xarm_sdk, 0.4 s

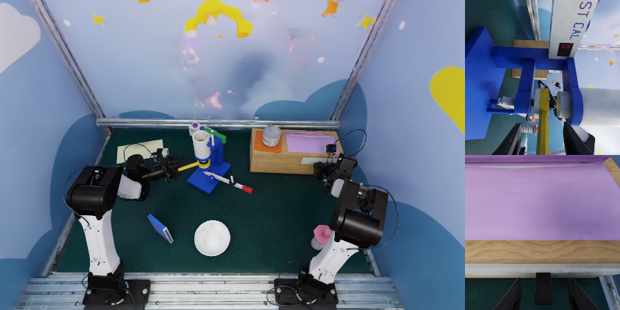R 455 -448 99, 83 -4 -56, -5 -100 0, 48. L 439 131 130, 43 -90 -4, 5 -2 100, 44. Camera -131 -47 880, 63 -2 -77, -1 -100 2
right.set_servo_cartesian([454.7, -448.1, 99.3, -179.6, -56.1, -2.9])
right.set_gripper_position(431)
left.set_servo_cartesian([439.2, 130.9, 129.6, 92.5, 2.1, 25.8])
left.set_gripper_position(391)

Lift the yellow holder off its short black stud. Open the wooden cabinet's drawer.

right.set_servo_cartesian([454.5, -447.9, 98.0, -179.5, -56.0, -3.0])
left.set_servo_cartesian([432.9, 112.6, 134.3, 91.2, 1.5, 25.6])
left.set_gripper_position(386)
